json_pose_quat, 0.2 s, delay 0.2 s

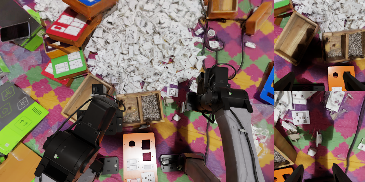R 244 -229 145, 11 -1 -99, -21 -98 -1, 52. L 207 115 246, 42 -1 -91, -5 -100 -1, 87. Camera 149 7 769, 25 -1 -97, -4 -100 0
{"right": {"position": [0.244, -0.229, 0.145], "rotation": [0.001, -0.993, 0.108, -0.057], "gripper": 0.052}, "left": {"position": [0.207, 0.115, 0.246], "rotation": [0.002, 0.977, -0.023, 0.213], "gripper": 0.087}}

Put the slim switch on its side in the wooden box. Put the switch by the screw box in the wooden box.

{"right": {"position": [0.244, -0.228, 0.091], "rotation": [-0.006, -0.991, 0.129, -0.039], "gripper": 0.048}, "left": {"position": [0.185, 0.080, 0.224], "rotation": [-0.007, 0.975, 0.011, 0.223], "gripper": 0.086}}
